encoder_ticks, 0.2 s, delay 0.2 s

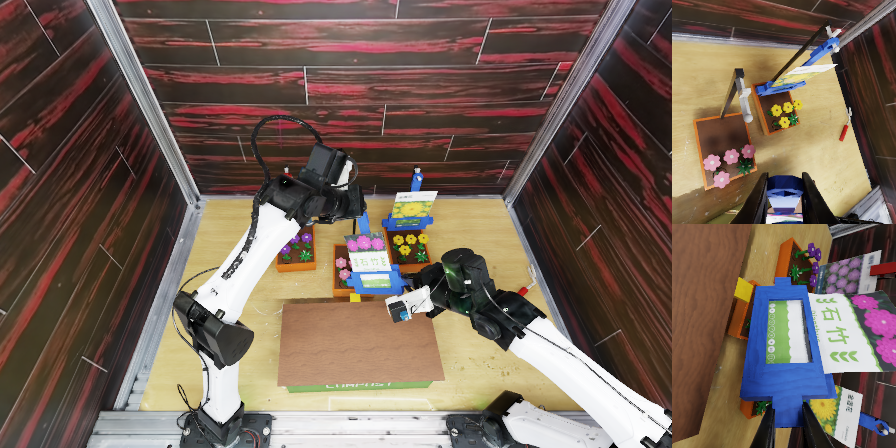R joints 33 61 53 -31 -5 -84, 265 -107 236, 60 51 -62, 57 26 78, 20. L joints -35 110 128 -62 9 -31, 398 6 342, 50 -53 -68, -26 -85 47, 26. Camera -116 53 914, 63 0 -78, 0 -100 0
2428,2740,2655,1700,1987,1096,20,1652,3298,3508,1344,2153,1698,26

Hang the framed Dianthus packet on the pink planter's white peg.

2429,2740,2655,1704,1987,1094,8,1651,3293,3510,1343,2150,1700,15
